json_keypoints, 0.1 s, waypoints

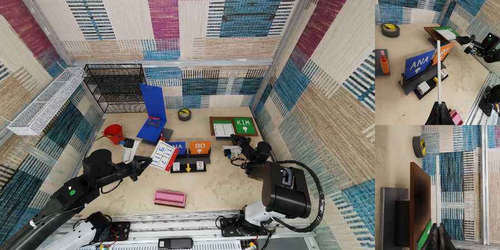R 393 -315 142, 89 44 -9, 11 0 99, 4. L 211 93 247, 54 -75 -38, -63 -66 41, 4. Camera -66 -59 784, 65 -1 -76, -3 -100 -1
{"right": {"points": [286.3, -368.3, 153.0, 392.1, -315.3, 129.9, 394.7, -315.4, 153.6]}, "left": {"points": [146.2, 182.6, 293.4, 203.4, 84.8, 252.0, 218.4, 100.6, 242.4]}}

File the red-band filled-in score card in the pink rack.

{"right": {"points": [287.0, -369.6, 152.2, 392.6, -315.6, 131.8, 394.6, -315.6, 151.7]}, "left": {"points": [133.1, 173.0, 300.1, 151.5, 76.7, 230.3, 169.2, 85.1, 226.2]}}
